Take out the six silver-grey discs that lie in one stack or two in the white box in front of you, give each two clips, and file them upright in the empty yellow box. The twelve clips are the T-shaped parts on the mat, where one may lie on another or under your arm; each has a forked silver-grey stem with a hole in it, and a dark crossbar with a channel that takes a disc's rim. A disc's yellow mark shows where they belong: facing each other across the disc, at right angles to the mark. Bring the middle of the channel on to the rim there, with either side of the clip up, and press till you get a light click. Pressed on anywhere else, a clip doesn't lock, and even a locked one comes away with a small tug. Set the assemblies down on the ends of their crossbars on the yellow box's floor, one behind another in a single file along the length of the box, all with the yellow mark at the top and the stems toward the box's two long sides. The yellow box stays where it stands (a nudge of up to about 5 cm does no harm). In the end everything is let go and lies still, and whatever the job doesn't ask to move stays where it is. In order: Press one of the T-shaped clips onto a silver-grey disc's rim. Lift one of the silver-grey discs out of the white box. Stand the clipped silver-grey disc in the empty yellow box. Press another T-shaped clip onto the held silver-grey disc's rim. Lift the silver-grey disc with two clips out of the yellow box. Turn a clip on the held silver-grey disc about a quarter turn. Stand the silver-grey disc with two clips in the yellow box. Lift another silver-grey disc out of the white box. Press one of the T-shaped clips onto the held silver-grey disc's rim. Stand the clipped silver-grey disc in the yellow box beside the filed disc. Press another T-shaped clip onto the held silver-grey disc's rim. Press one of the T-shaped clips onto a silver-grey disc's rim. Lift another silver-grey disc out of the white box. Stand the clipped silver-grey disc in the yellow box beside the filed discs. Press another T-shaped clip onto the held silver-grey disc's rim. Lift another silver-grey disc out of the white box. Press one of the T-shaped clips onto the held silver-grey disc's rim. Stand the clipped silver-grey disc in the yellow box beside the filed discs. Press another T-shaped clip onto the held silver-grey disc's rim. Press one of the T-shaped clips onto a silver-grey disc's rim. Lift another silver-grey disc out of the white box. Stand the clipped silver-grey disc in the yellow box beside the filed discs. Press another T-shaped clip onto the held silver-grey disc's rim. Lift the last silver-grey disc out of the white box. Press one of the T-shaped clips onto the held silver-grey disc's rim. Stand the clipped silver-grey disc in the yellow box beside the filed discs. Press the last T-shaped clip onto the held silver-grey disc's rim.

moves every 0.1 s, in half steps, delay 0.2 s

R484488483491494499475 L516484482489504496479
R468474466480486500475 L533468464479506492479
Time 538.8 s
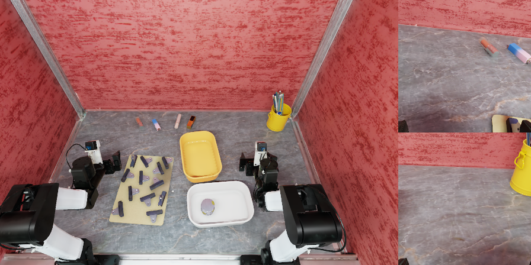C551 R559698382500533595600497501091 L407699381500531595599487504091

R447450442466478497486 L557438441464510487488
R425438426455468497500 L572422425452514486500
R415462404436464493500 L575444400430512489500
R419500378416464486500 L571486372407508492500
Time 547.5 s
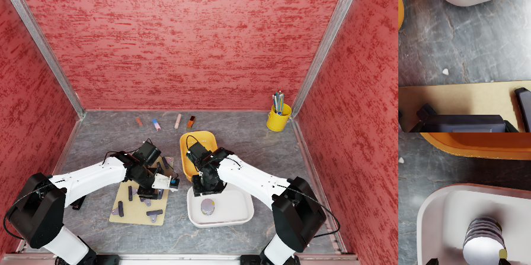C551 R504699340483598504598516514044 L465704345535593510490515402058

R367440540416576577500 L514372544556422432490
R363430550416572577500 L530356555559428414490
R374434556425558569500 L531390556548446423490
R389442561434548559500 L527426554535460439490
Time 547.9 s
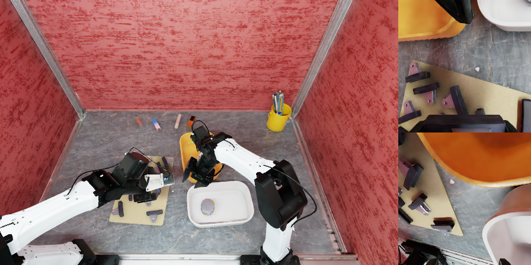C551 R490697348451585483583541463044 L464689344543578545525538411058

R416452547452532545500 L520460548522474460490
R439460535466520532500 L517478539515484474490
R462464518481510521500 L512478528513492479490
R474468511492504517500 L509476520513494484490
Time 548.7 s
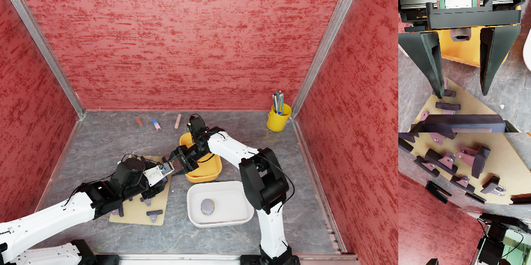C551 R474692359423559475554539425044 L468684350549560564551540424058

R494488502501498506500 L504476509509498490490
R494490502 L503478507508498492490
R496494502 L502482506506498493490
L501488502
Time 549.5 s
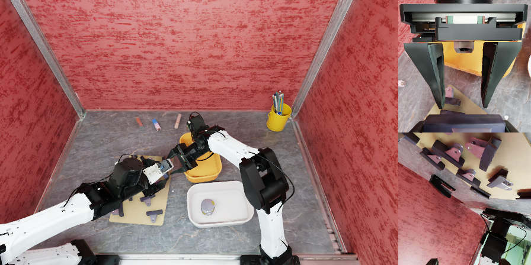C551 R473689359421556475553541426044 L469680351551553567555540427058

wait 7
R520508485515492489522
R540514472530484478522
R571524448551470461512
R598522430567458449500
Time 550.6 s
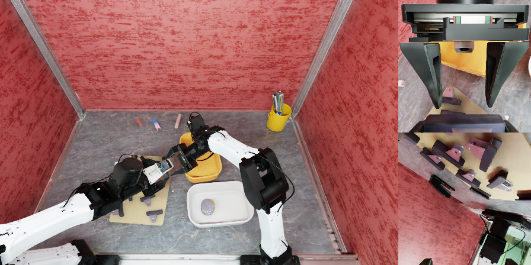C551 R473690359422557475555542428059 L469680352551553567555540427058

R621516422582438437500
R634520423590422426500
R639528429585414420500
R645534431579412416500
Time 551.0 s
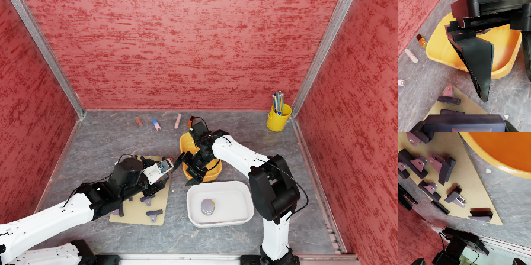C551 R485694349442579481577545455065 L469681351551554567555540427058

R631528435566416421500
R618518441557422430500
R588508458541440448500
R569502473529456461500
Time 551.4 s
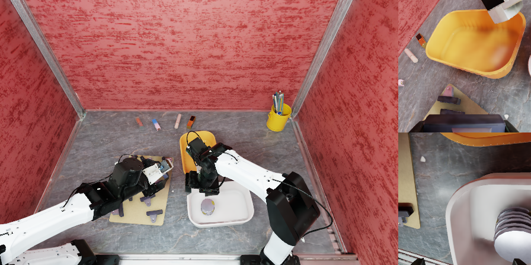C551 R501699336478597495597523507065 L469681351551554567555540427058

R548498490519476474500
R535494496514488483500
R526490500511494489500
R523490497509496492500
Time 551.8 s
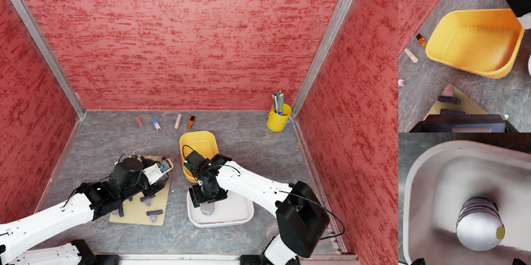C551 R508701331494600504595505530065 L469681351551554567555540427058

R521490498508498492500
R520490496506498493500
R516490497504498494500
R512496497
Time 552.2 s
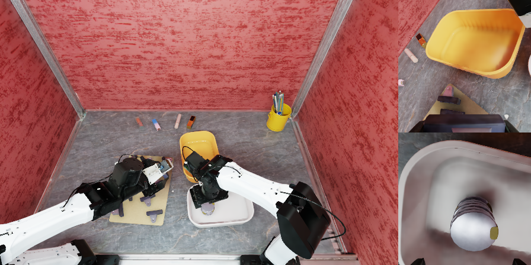C551 R509701331496600506595502532065 L469681351551554567555540427058

R507500497
R503502497
hold
hold
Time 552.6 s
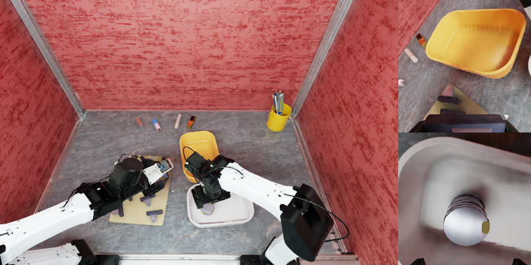C551 R511700331498600508595499532065 L469681351551554567555540427058

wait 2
R496518502501502502500
R496536502501504502500
R493550503
R487552510502506504500
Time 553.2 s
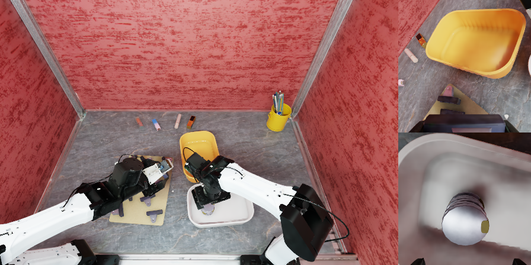C551 R511701330499600507595499533065 L469681351551554567555540427058

R481546517504506505500
R480544519504504505500
R483534516
R488526512501504502500
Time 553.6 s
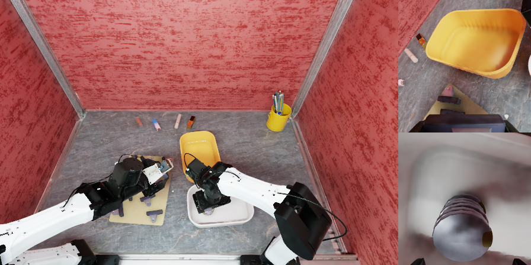C551 R512708330499600507595499532065 L469681351551554567555540427058

R489518509
R492514508
R493512505
R493510505
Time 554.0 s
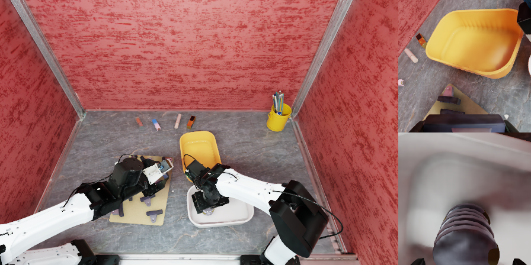C551 R511710331498600508595499532065 L469681351551554567555540427058

R495510504
R495510504
R495510504
R497506503
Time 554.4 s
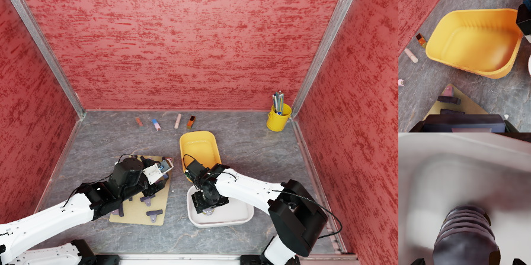C551 R511711331498600508595499531065 L469681351551554567555540427058

R497502503
hold
hold
hold
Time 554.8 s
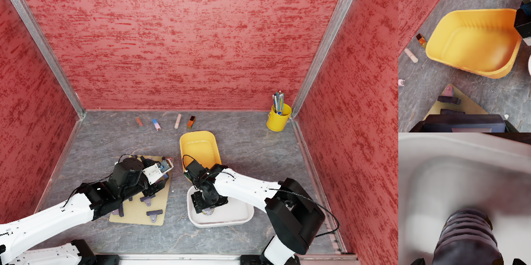C551 R510712331499600507595499530065 L469681351551554567555540427058

R500498500500500500478
R500498500500500500478
R500498500500500500488
R500498500500500500494
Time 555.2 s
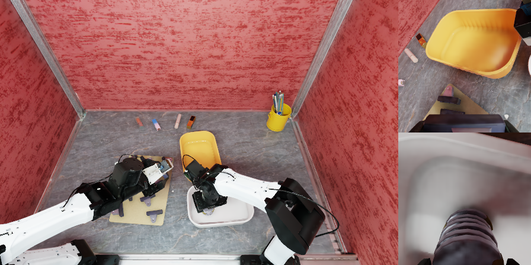C551 R510712331499600508595499530053 L469681351551554567555540427058

R498498501500500500494
R498498501501500502494
R498498501501500502504
hold
R495474504502500504500 L499498498
R492448508504500505500 L498496496
R476426519496514517500 L497492493
R465412524488528527500 L495488489
R443424535469552544500 L494486487
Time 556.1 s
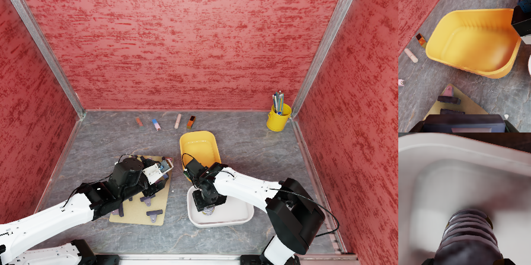C551 R509709332498600508595500530050 L469681351551554567555540427058

R429444542452570555500 L494488487
R406462540431578567500 L496486486
R387466535417580575500 L497486488
R374452541412576579500 L500486489
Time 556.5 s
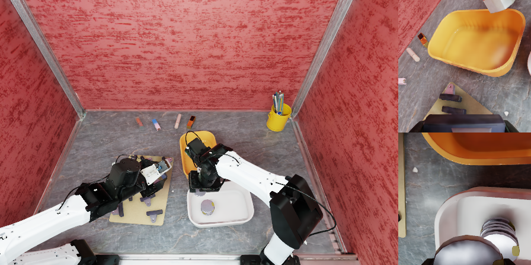C551 R501698341478598501597522503050 L467679350550554568555540427058

R366438553413574581500 L503486492
R377438559420560573500 L507494501
R392444562430548565500 L511502511
R420456547447532549500 L513506516
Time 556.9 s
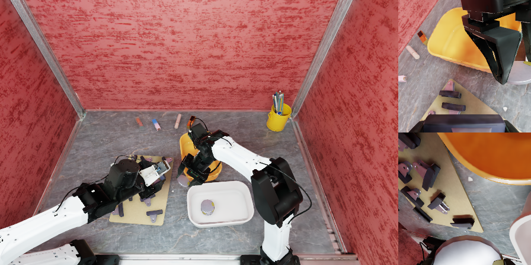C551 R485695350444581482577542452050 L467679349550555567555541427058

R443464535461520536500 L517512519
R467468519478510525500 L513506514
R479472511488504518500 L509500511
R488478507493502514500 L507498506
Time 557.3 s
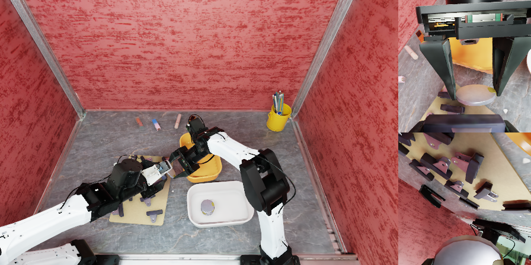C551 R474693358426563476557540428050 L468681350549555567555540427058

R492482506497500512500 L506500504
R493482505498498512500 L505502502
R493484505499498509500 L505504502
R495488504499498509500 L505504502
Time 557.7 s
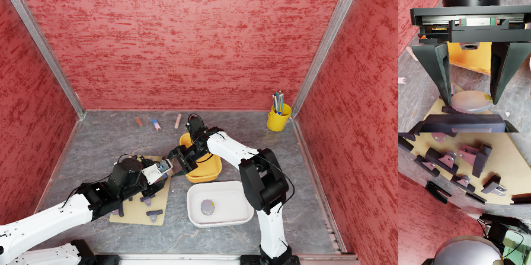C551 R473691358424560475554539426050 L468680351550554568555541427058

R497492503 L503504501
hold
hold
hold
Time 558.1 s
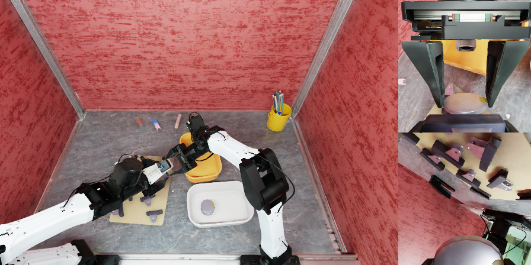C551 R472689359421556475553541426050 L468681352550554568555541427058

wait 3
R499500498497502499500 L500502500
R496498495493502499500 L499502498
R495496493491504499500 L497504499499500503490
R495496493489504500500
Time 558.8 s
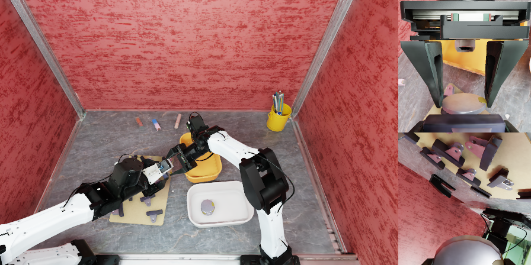C551 R472689359421556475553541426050 L469681352550554568555540427058

R495494493491504499500
R495496493493502499500
R494496492 L498502501
R494494492496500502500 L498504501
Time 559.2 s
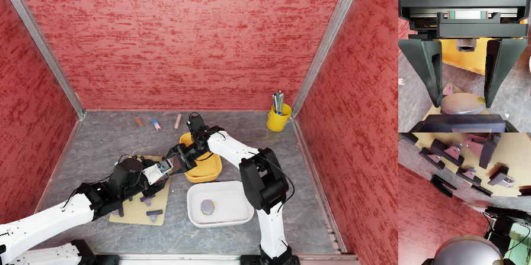C551 R472689359421555474551538423050 L468681351550554568555540427058

R492492491496498502500 L496506502499498503490
R490488487495498504500 L496508502497498503490
R487488484495496504500 L494510502498496505490
R486486482495496504500 L493510503498496505490
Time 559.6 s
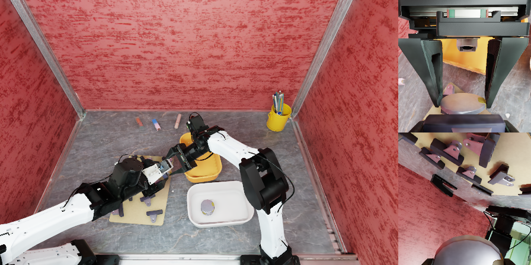C551 R472689359420555474551537422050 L468681352550554568555540427058

R484482478494494507500 L492510501
R484478478493492509500 L492510501
R484476478495492509500 L490514502498496505490
R482472477495492509500 L489516500494496507490
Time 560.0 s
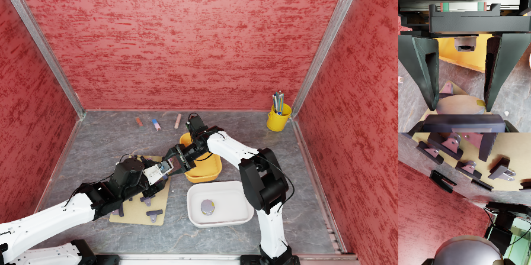C551 R471688358420553472551537422050 L468682352549555567555540427058

R484472478497494508500 L488520498493494509490
R487470480499496507500 L488520497491494510490
R493476488 L492514497494496507490
R494482492500498504500 L495510498497498503490
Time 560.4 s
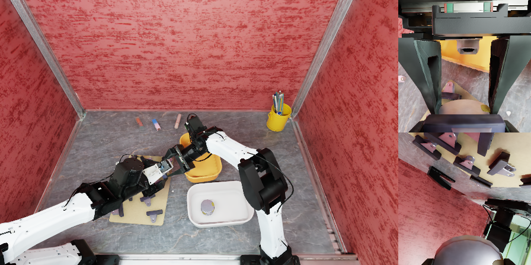C551 R470688356420551470552536422050 L468682352548556568555541427058

R494482492 L494510496
R494482492 L494510496
R494482492 L495510498
R494482492 L494510496
R494482492 L494510496
R494482492 L494510496
R494482492 L495510498
R494484492 L495510498
R495484493 L497510497
R497486497 L497508497
